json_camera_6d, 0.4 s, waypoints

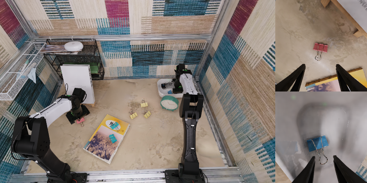R 281 -12 1079, 0 38 93, -3 -92 38, 44. L -369 167 908, -20 49 85, 76 -48 45, 74. Camera 884, -2 -63 -77
{"right": {"position": [0.281, -0.012, 1.079], "rotation": [-1.000, 0.023, -0.013, -0.026, -0.925, 0.380], "gripper": 0.044}, "left": {"position": [-0.369, 0.167, 0.908], "rotation": [-0.624, -0.732, 0.272, 0.755, -0.477, 0.449], "gripper": 0.074}}

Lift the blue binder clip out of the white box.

{"right": {"position": [0.281, -0.011, 1.081], "rotation": [-1.000, 0.028, -0.009, -0.029, -0.929, 0.368], "gripper": 0.044}, "left": {"position": [-0.360, 0.141, 0.891], "rotation": [-0.636, -0.737, 0.228, 0.747, -0.515, 0.420], "gripper": 0.075}}
